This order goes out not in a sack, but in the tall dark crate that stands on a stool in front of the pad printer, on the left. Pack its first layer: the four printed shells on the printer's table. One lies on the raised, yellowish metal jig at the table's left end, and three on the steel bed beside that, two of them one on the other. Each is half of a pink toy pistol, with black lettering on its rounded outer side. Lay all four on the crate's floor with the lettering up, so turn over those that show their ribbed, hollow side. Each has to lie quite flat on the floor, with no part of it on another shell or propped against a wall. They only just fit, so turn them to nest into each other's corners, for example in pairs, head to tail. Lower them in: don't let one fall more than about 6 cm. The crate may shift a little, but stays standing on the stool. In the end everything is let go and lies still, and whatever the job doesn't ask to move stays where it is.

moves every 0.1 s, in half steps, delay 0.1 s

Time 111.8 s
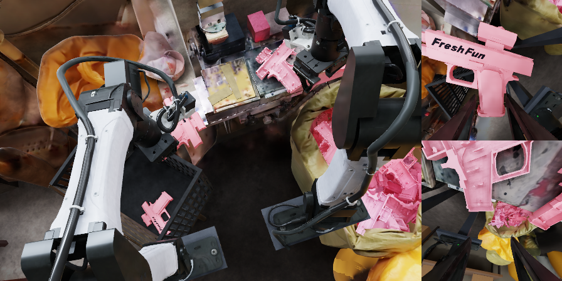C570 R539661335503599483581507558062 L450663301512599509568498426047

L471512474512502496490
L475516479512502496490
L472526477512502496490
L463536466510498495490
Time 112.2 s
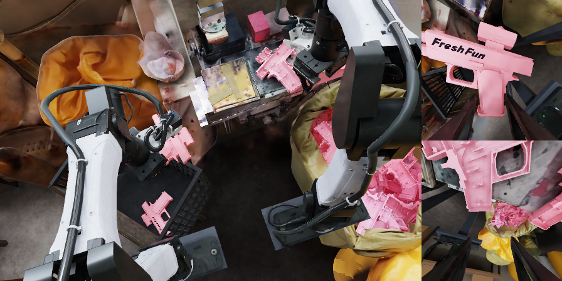C570 R539661335503599483581507558062 L443669293512599510571499429047

L477524477509502497490
L476524482511504498490
L472532481514502497490
L465542470512500496490
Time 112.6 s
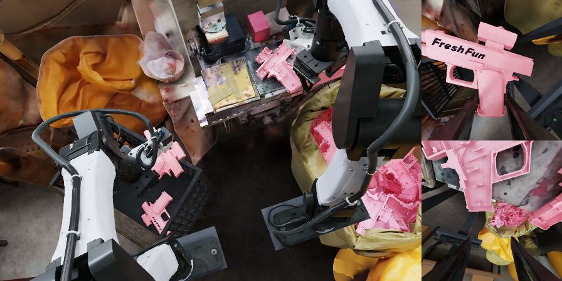C570 R539661335503599483581507558062 L437677287512599511574499432047

L477528480509502497490
L478524486511504498490
L474528488513504499490
L475532484509502497490
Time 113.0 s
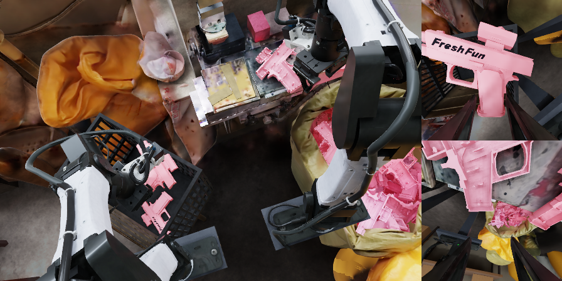C570 R539661335503599483581507558062 L432683281511599513576500435047

L481528485508504495490
L486520493508504495490
L489516498509504497490
L490512501509504497490
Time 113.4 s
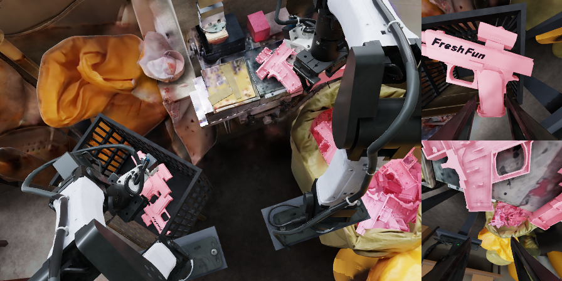C570 R539661335503599483581507558062 L428688277511599512577499436047

L492510502509504497490
L492508505509504497490
L493508507509504497490
L493508507509504497490
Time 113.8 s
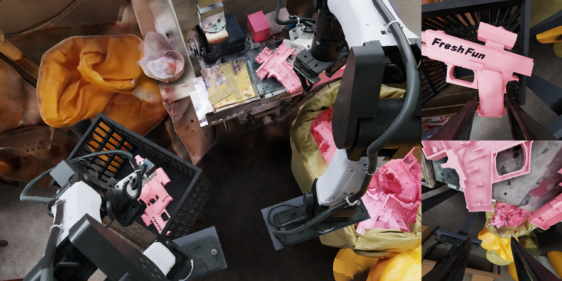C570 R539661335503599483581507558062 L427690275511599512577499437047

L494508506509502497490
L497504508509502497490
L500500512509504497490
L499498516510504499490
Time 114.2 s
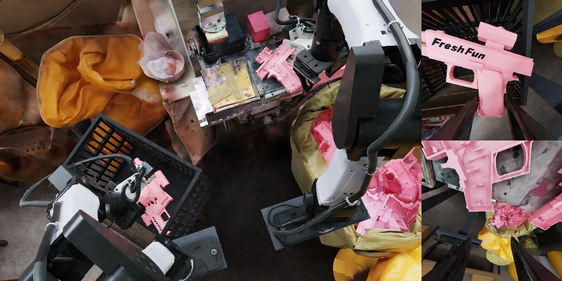C570 R539661335503599483581507558062 L426692273512599512577499437047

L499496516510502499490
L500496514508502498490
L500494514508502498490
L498496513508502498490
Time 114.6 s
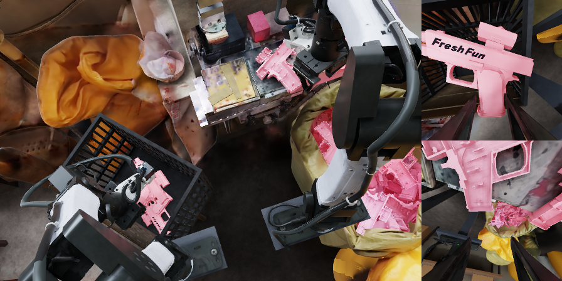C570 R539661335503599483581507558062 L426692274512598514577499436047

L498496511507502500490
L497496508
L498498503
L496498502
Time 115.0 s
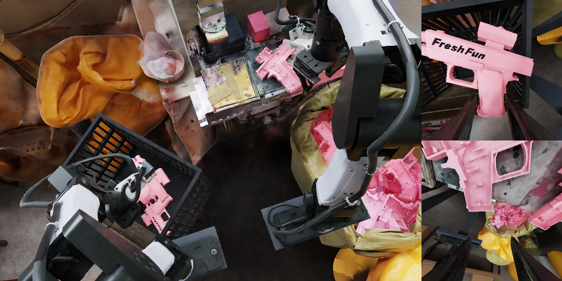C570 R539661335503599483581507558062 L426692275513598516577501436047

L496498502
L496498502
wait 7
R483498511500500500512 L502524508497500501490
R467498521500500500512 L506550516
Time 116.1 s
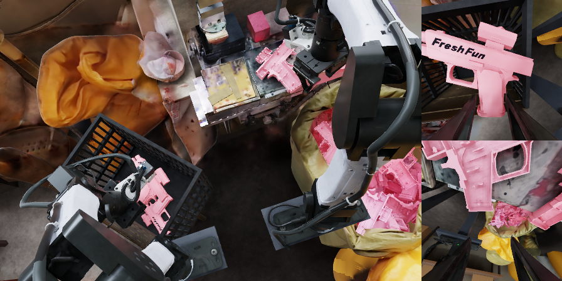C570 R539661336503599484581507558068 L425692277511598518576504436047

R455496533500502500506 L516578505491498496490
R444504535 L529594488487496491490
R443514532493502500500 L530592479485496490490
R449516527493504500500 L528590475487496491490
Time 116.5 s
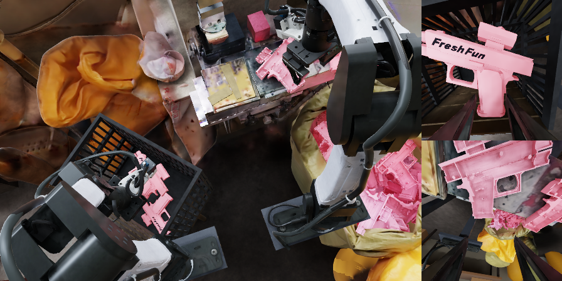C570 R533658342504599487581504559074 L424705281510598519576505435047

R451514523492504502500 L525590476488498492490
R461512515492504502500 L527572473488498492490
R471516507493504503500 L529572471488498492490
R480516501493502503500 L525576476489498495490
